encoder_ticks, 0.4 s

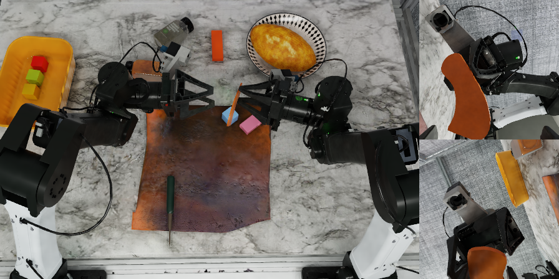R joints 10 110 42 64 -62 107, 379 -87 144, 31 95 -6, -37 6 -93, 28. L joints -21 123 59 71 72 -88, 362 -10 170, -6 -100 4, -15 5 99, 82. Camera 4 3 863, 36 -2 -93, -1 -100 2
2159,3304,2521,2771,1348,3267,28,1807,3446,2723,2857,2862,1041,82

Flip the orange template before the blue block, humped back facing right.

2153,3283,2534,2801,1333,3258,0,1806,3440,2724,2859,2861,1040,85
